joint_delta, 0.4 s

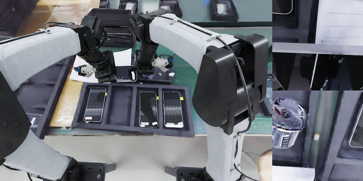R joints 29 126 110 -68 -8 113, 388 8 93, 3 17 -99, -99 -10 -5, 0. L joints -9 103 77 -48 14 -109, 380 126 102, 22 -27 -94, 97 17 18, 76. Camera 50 2 551, 48 4 -88, 4 -100 -3

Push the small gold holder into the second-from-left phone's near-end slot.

R536443487513595342500 L498498499501485495483
